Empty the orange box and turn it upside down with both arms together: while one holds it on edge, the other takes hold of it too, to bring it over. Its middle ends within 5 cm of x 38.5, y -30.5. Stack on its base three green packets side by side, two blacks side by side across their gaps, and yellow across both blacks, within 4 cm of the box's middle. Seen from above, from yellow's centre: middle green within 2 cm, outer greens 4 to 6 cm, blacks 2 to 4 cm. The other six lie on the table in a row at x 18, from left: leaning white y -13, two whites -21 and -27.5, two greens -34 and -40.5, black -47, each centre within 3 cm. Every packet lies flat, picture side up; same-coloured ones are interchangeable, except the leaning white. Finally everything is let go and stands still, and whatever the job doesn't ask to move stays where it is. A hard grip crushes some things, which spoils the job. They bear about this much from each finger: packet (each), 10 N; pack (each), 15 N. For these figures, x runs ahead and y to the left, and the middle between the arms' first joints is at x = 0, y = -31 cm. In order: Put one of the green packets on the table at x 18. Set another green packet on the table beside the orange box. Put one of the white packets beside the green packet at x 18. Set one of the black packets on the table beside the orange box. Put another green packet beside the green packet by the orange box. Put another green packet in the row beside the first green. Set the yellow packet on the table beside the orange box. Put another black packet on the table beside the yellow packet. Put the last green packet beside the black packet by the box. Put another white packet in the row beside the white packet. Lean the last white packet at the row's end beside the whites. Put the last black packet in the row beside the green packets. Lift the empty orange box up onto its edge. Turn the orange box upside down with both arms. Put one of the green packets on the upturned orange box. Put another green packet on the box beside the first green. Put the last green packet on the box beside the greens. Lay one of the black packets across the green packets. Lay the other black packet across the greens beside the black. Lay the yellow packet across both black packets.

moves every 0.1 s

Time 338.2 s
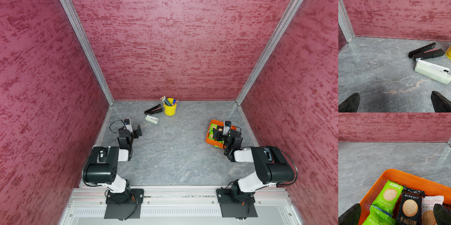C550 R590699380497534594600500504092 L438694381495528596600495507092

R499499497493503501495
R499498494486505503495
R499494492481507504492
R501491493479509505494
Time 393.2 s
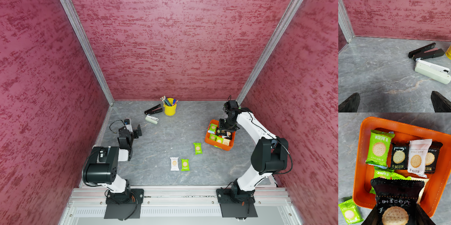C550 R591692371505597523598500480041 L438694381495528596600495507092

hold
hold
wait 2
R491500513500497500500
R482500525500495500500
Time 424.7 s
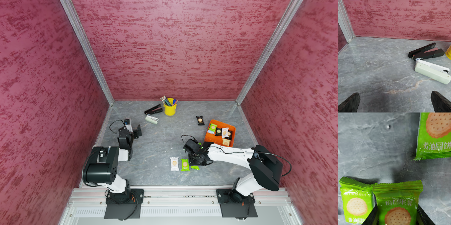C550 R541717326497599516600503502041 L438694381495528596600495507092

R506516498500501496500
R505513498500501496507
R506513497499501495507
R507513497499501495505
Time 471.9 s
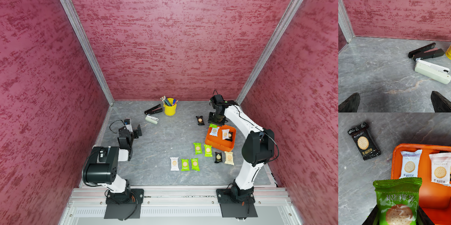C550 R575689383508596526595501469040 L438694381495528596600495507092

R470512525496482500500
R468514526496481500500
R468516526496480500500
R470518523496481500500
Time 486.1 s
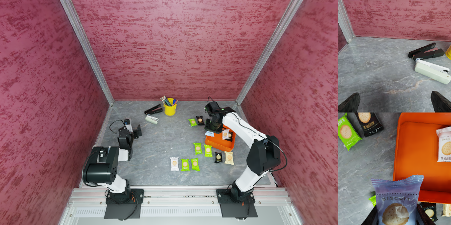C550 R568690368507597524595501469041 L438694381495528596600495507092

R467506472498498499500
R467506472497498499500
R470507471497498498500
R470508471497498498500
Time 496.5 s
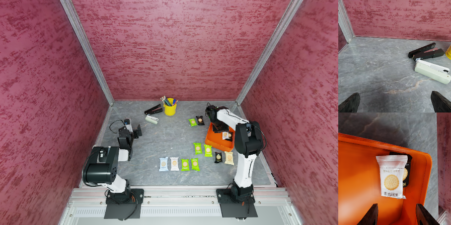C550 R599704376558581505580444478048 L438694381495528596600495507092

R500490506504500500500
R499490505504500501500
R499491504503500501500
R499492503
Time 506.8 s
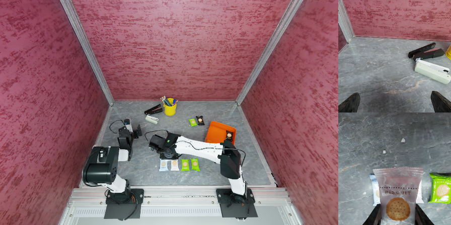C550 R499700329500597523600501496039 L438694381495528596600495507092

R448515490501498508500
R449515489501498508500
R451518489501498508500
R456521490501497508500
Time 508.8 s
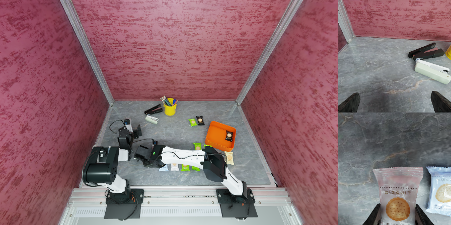C550 R475710323484595525599517500039 L438694381495528596600495507092

R497519498
R498517498
R499511499
R499503500
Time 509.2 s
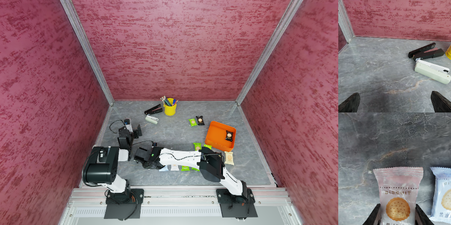C550 R475715323486596524599515500039 L438694381495528596600495507092

R498498501
R499498500
R500498500
R500498500
R500498500
R500498500
R500498500
hold
hold
hold
R500498500
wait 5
R500502501
R500506501
R500508500
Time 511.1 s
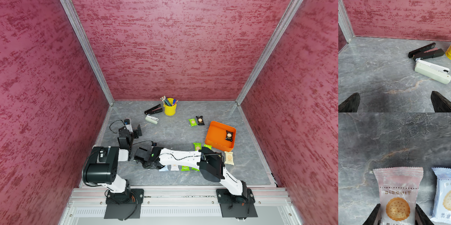C550 R474715323485596524599515500039 L438694381495528596600495507092

R500511500
R500513500
R500514501
R499513501
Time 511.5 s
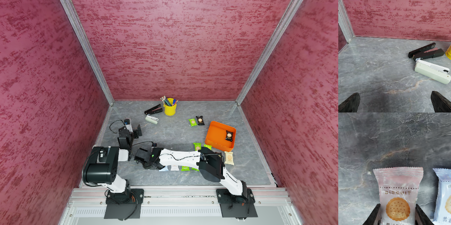C550 R474717323485596524599516500039 L438694381495528596600495507092

R500512501
R500510500
R501510500
R501510500
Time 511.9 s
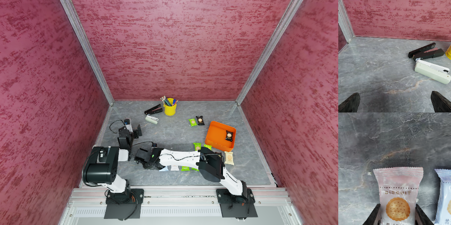C550 R474717323484596525599516501039 L438694381495528596600495507092

R501510500500500499512
R501509500500500499512
R501508500500500499507
R501505500
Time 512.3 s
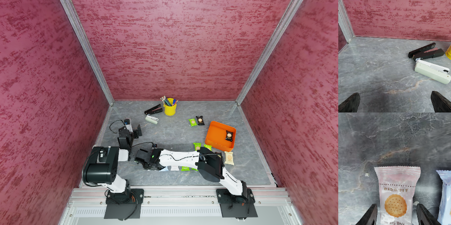C550 R474719323484596524599516500050 L438694381495528596600495507092

R501502500
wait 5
R500486500
R500473500
R510455506500503499500
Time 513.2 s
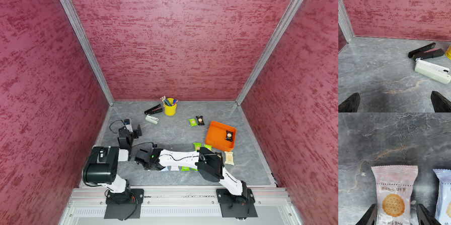C550 R475718322486596524599514500050 L438694381495528596600495507092

R519440511500505500500
R533446515499506500500
R542452517500506501500
R547462520500506502500
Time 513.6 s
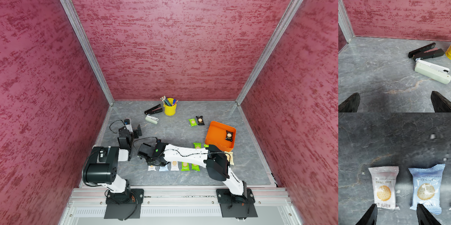C550 R484707325489597524599512496050 L438694381495528596600495507092

R548473518499505500500
R544478516499504501500
R541478515499503502500
R527479510500502504500
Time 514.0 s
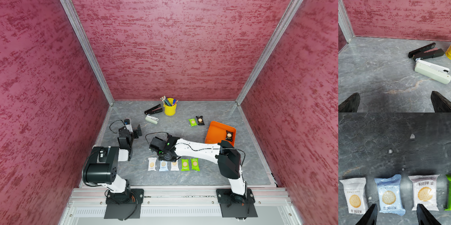C550 R499705330495597523599507491050 L438694381495528596600495507092

R525477511500502505494
R527478512500502505494
R536478514500502504500
R540477517500503504500
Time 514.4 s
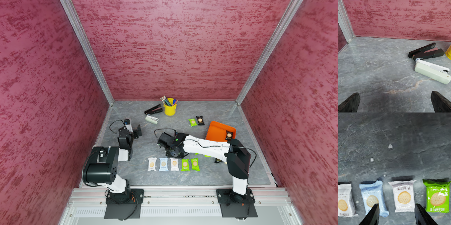C550 R510703334496598522599507488045 L438694381495528596600495507092

R540476517500503504500
R539478515500502504500
R539479514500502503500
R541481513500502502500
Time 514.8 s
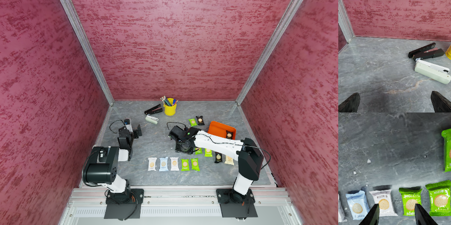C550 R521700339496598521598507484045 L438694381495528596600495507092

R541481513
R543481512500502502494
R543482511499502502494
R543482511
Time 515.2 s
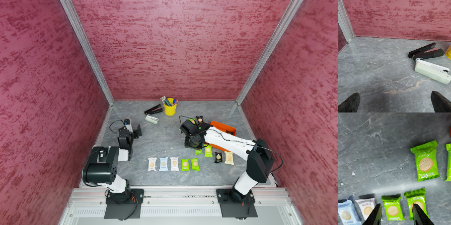C550 R537697345498598521598507479039 L438694381495528596600495507092

R543483510499501501500
R543484509499501501500
R542484509499501501500
R543486508
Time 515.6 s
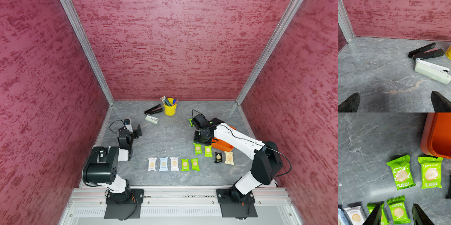C550 R551695350499598520597506475039 L438694381495528596600495507092

R543487508499500501500
R543488508499500501500
R541489509500500501493
R541489509500500501493
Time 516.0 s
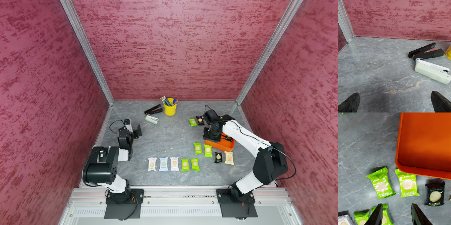C550 R563694354501598518596504472036 L438694381495528596600495507092

R539489508500500501500
R539489508501500501491
R539489510501500501491
R540489512501500502495
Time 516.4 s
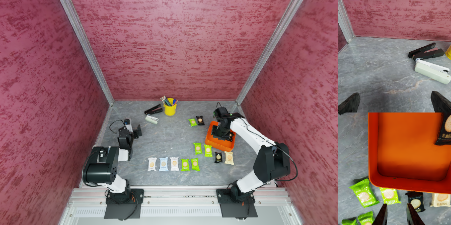C550 R579694358503599516595502468024 L438694381495528596600495507092

R540489514501500502500
R539489516501500501500
R538491517501500501500
R538491517501500501500
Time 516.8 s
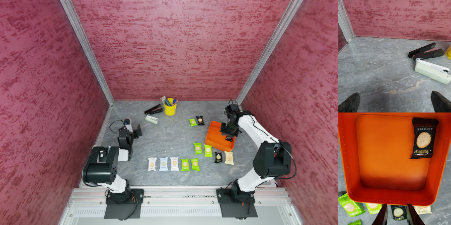C550 R593694362505599515593501464024 L438694381495528596600495507092

R539491517501500501500
R539492517501501501500
R539495517
R536497515501501501500
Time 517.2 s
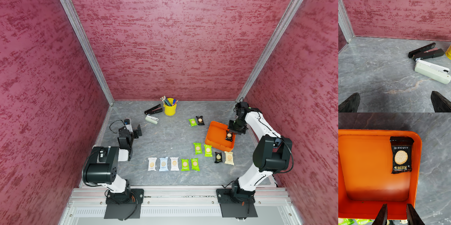C550 R607694367506599513592499461024 L438694381495528596600495507092

R526496511
R518498511
R514501510503500501500
R514503511503501501500
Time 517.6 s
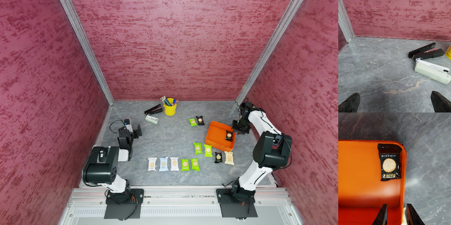C550 R613697368506599511592498461024 L438694381495528596600495507092

R514502512504501501500
R512501511504501501500
R510499511504501501500
R509499510504501501500
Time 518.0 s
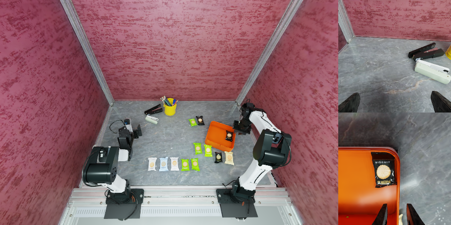C550 R617700370507599511592498460024 L438694381495528596600495507092

R508499509504501501500
R509498509504501501500
R509498509503502501500
R506498507503501501500
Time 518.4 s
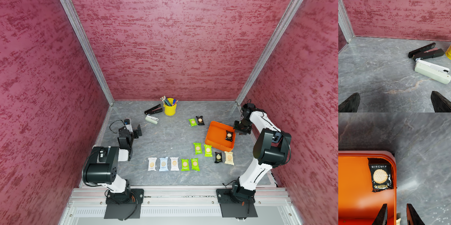C550 R619702371507599511592498460024 L438694381495528596600495507092

R504496507503501501500
R503492507504501501500
R503492507504501501500
R503492506504501501500
R503492506504501501500
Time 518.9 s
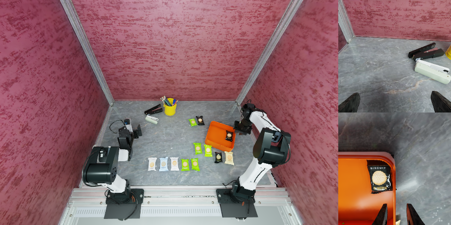C550 R619702371507599511591498460024 L438694381495528596600495507092

R502492506504501501500
R501493505503501501500
R500494504
R500496502
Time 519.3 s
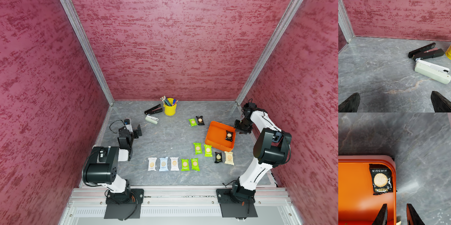C550 R620701372506599513591500459024 L438694381495528596600495507092

R500498500
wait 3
R501508501
R503517503
R506526502
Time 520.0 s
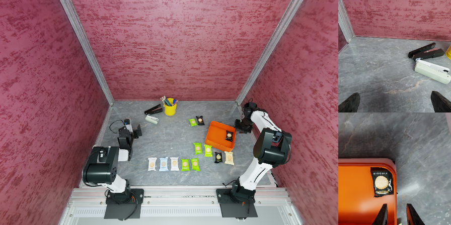C550 R620701374507599516591501459024 L438694381495528596600495507092

R507535499
R507540495497499500500
R506540495497499500500
R503536497
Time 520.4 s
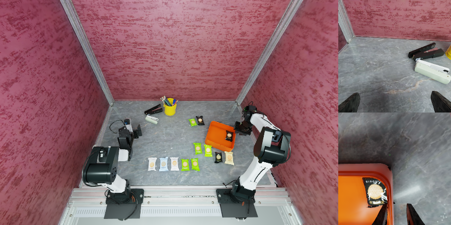C550 R622708374506598517591501458024 L438694381495528596600495507092

R501538496497498500500
R500537495497499500500
R501534496497499500500
R501526496
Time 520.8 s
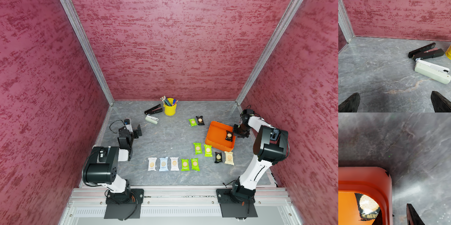C550 R622715374506598516591501458024 L438694381495528596600495507092

R501520496
R500515495497499500500
R499514493497499500500
R496515493496498500510
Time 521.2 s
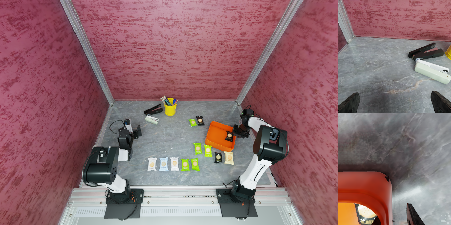C550 R623716375506598517591502458026 L438694381495528596600495507092

R494515493496498500510
R492512496496498500506
R490510498497499500500
R489510499497499500500
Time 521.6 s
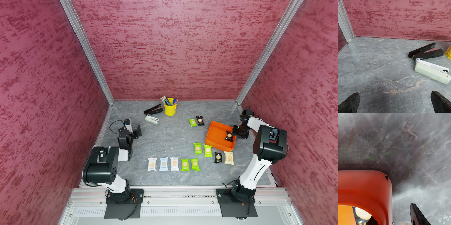C550 R622717374506598517591501459033 L438694381495528596600495507092

R487510500497499500500
R487510500497500500500
R488509500497501500500
R491508499497501500500
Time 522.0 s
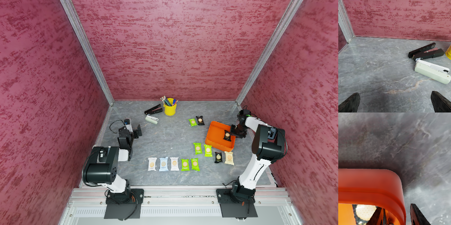C550 R619718375506598517592502460033 L438694381495528596600495507092

R494508498497501500500
R500496496497501500500
R504483495497502500500
R503463495497502499500
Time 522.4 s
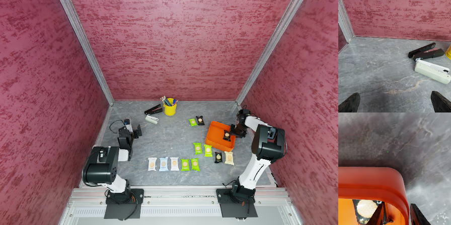C550 R618716375505599515592501460033 L438694381495528596600495507092

R501446497
R501433496
R500427493
R485451493499499499508
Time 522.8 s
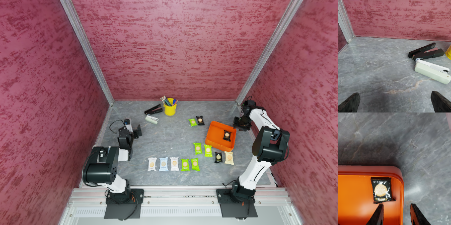C550 R619700378506598518592502460033 L438694381495528596600495507092

R471478493498497499508
R468498492497497499500
R469509497498497499513
R478511498500499498513
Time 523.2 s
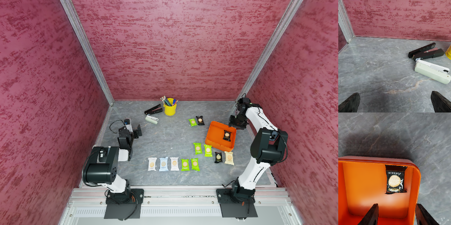C550 R610696378505598517594501465050 L438694381495528596600495507092

R489507499502501498507
R495507501503501497500
R499506502505500497500
R498507502505499497500
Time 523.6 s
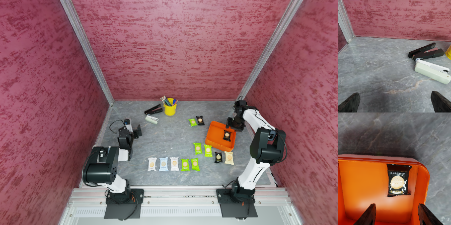C550 R608701378506598517594501465053 L438694381495528596600495507092

R497506502504499498500
R497503503505499498500
R497503503505499497500
R497504502504499497500
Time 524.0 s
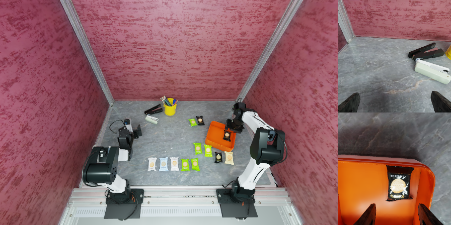C550 R608704378506598519594501465053 L438694381495528596600495507092

R497503502504498497500
R498500503504499498500
R499498502503499498500
R499496501502499498500
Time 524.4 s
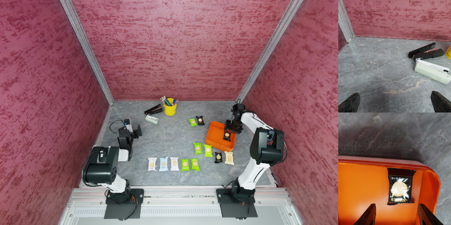C550 R608706378506598521594501466053 L438694381495528596600495507092

R499495500
R498496500
R498496500
R499496500
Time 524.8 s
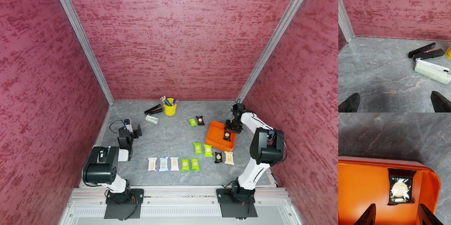C550 R608705379507597521594501466053 L438694381495528596600495507092

R499497499
R500498499
hold
hold
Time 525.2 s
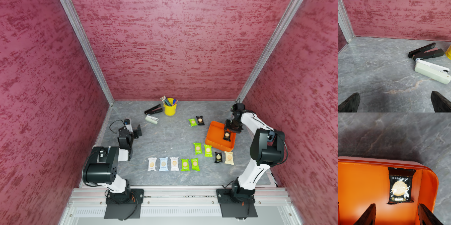C550 R608704378508597522594500466053 L438694381495528596600495507092

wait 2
R501505496499502498500
R503508492498504495500
R506518494498504495500
R509521500500504497500
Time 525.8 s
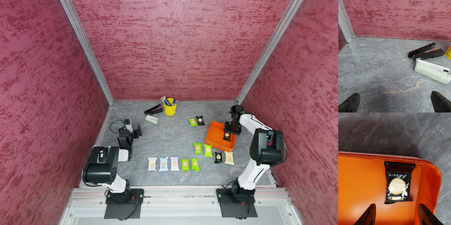C550 R608708376512597520594495467053 L438694381495528596600495507092

R510520505501504498500
R508521507501503499500
R506524506
R505527503499503500500
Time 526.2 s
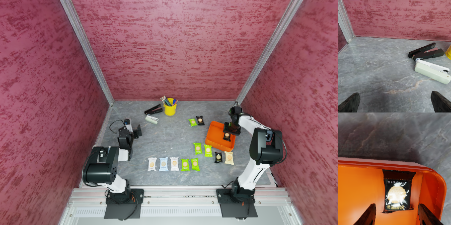C550 R609711378513597522594495466053 L438694381495528596600495507092

R505526501498503501500
R505520501498503501500
R504518502
R503518501
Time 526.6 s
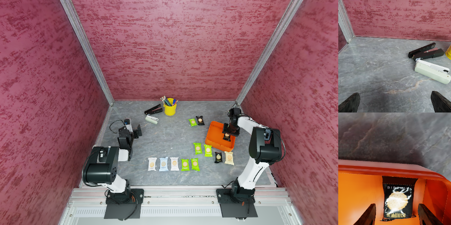C550 R609714378513596523594495466053 L438694381495528596600495507092

R502520499498502501500
R501522498497502501500
R501520498497502501500
R501516499498502501500
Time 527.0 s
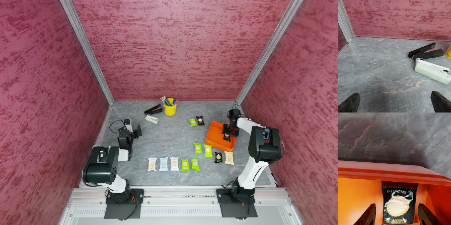C550 R609717378513596523594495466054 L438694381495528596600495507092

R501514499498502501500
R501512499498502501500
R502511499498502501500
R502511498497502501500
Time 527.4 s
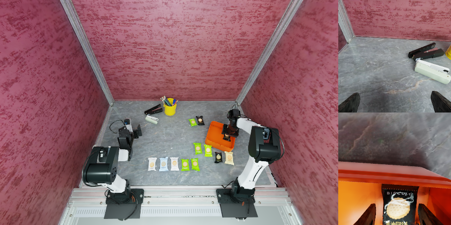C550 R609718378513596523594495466054 L438694381495528596600495507092

R501510498497502501500
R500507499
R501503500
hold
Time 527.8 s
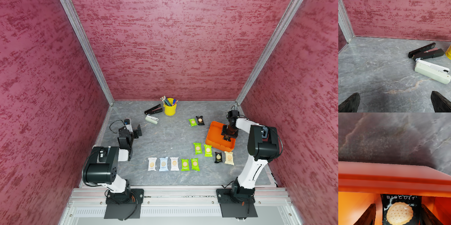C550 R609721378513597520594495465054 L438694381495528596600495507092

R501498501
R501498501
R501498501
R501498501
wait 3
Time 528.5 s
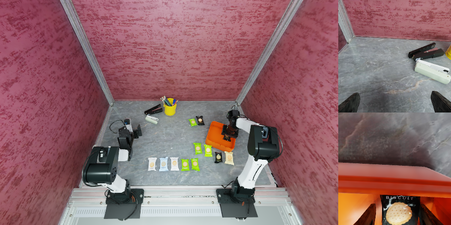C550 R609720378513597520593495465054 L438694381495528596600495507092

hold
R498502501501500503500
R497503502502499505500
R497503502502499505500
R497503502502499503500
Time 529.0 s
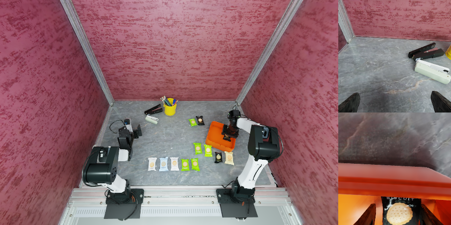C550 R609720378510597521593498464054 L438694381495528596600495507092

R497503501
R498503501
R498503500
R498503500
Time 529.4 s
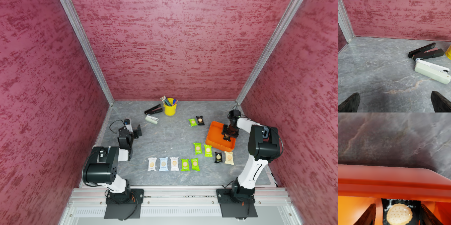C550 R609720379510597522593499464054 L438694381495528596600495507092

R498503499501499501486
R498503498500499501486
R498502498499499501492
R499501498
